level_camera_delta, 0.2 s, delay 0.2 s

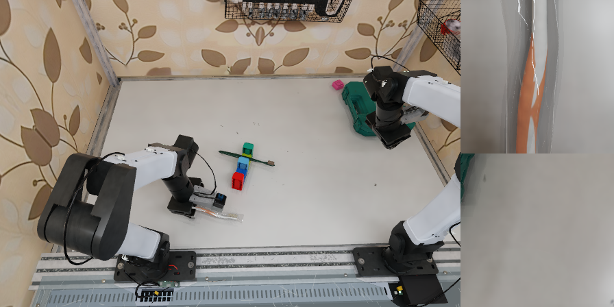R 459 625 504, 41 90 13, 30 0 -95, 58. L -102 731 329, 20 98 -6, -25 -1 -97, 50. Camera 748, 0 81 58, 100 0 0

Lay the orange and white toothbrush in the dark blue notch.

R500500500500500500501 L503503505501499500499
